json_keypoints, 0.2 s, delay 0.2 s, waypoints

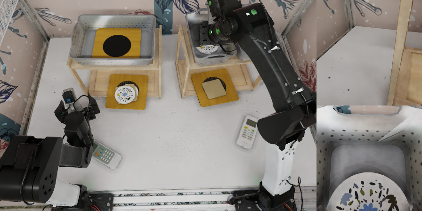R 496 -126 253, 59 5 -81, 8 -100 -1, 83. L 354 349 94, 92 34 -21, 34 -94 -5, 93. Camera -23 50 808, 44 -1 -90, -2 -100 0
{"right": {"points": [425.4, -132.7, 350.3, 491.4, -75.1, 253.6, 499.9, -177.4, 253.0]}, "left": {"points": [243.7, 308.2, 119.4, 372.8, 295.5, 91.5, 334.9, 402.0, 97.2]}}

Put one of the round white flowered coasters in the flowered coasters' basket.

{"right": {"points": [416.6, -133.7, 383.2, 491.0, -72.4, 293.7, 500.3, -180.1, 292.9]}, "left": {"points": [243.8, 308.2, 119.6, 373.0, 295.5, 91.9, 335.0, 402.0, 97.5]}}
